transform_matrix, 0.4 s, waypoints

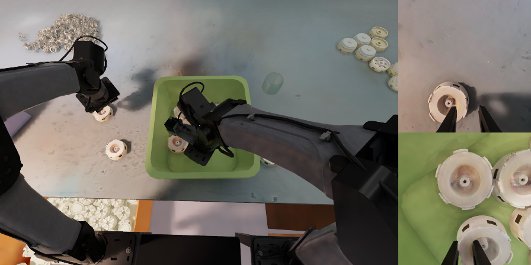R 262 -2 38, 10 22 -97, 89 -47 -1, 18. L 426 316 52, 36 29 -89, 68 -73 3, 29. Camera 63 -16 578, 43 2 -90, 3 -100 -1
right matrix: 0.453 0.885 0.104 0.262 0.858 -0.465 0.219 -0.002 0.242 -0.010 -0.970 0.038; gripper: 0.018
left matrix: 0.638 0.683 0.356 0.426 0.617 -0.730 0.295 0.316 0.461 0.032 -0.887 0.052; gripper: 0.029

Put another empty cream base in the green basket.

right matrix: 0.457 0.883 0.111 0.264 0.854 -0.470 0.222 0.001 0.248 -0.007 -0.969 0.037; gripper: 0.005
left matrix: 0.635 0.685 0.357 0.426 0.617 -0.728 0.298 0.316 0.464 0.031 -0.885 0.053; gripper: 0.030
